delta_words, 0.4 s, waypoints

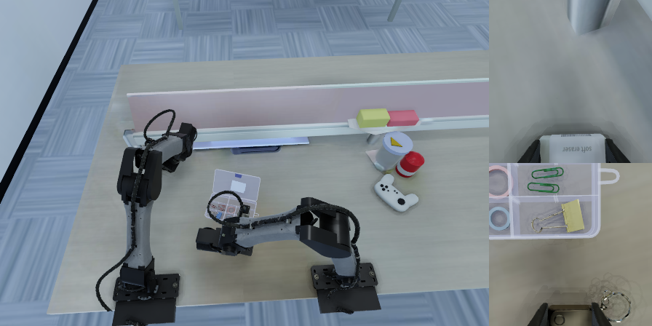R -22 912 294, 9 93 36, 97 0 -23, 35. L -334 927 620, -61 76 23, 33 -3 94, 51. Camera 944, -1 83 55, 100 1 0

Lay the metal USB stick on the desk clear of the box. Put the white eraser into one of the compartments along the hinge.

R left 2 down 26 near 5 tipaway 0 open 15 L right 4 down 19 near 6 tipnear 2 cw 1 tipright 2 close 7
